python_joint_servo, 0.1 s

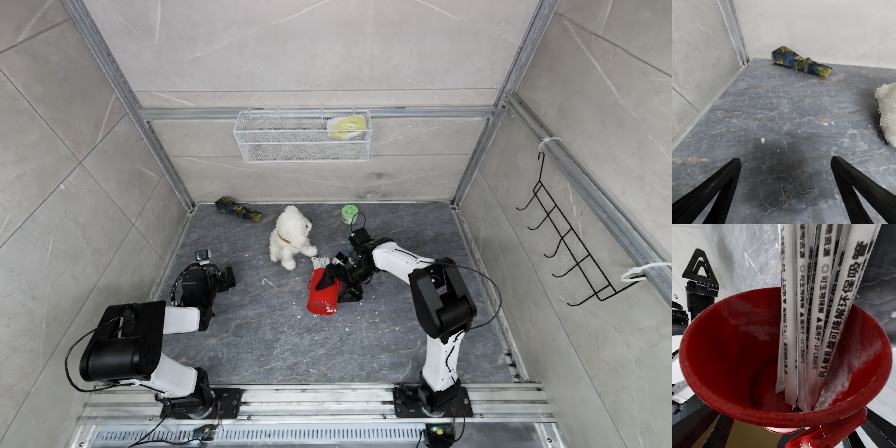R joints 25 109 72 -45 -52 27, 274 -32 98, -25 75 -61, -8 -65 -76, 90. L joints 5 88 19 42 -5 -2, 375 352 70, 88 17 -45, 19 -98 0, 94. Camera -122 -55 891, 65 0 -76, 0 -100 -1
right.servo_j([0.442, 1.894, 1.249, -0.780, -0.902, 0.472])
right.gripper.move(0.090)
left.servo_j([0.092, 1.537, 0.339, 0.736, -0.088, -0.041])
left.gripper.move(0.094)

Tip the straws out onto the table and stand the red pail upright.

right.servo_j([0.430, 1.990, 1.289, -1.060, -1.067, 0.408])
right.gripper.move(0.049)
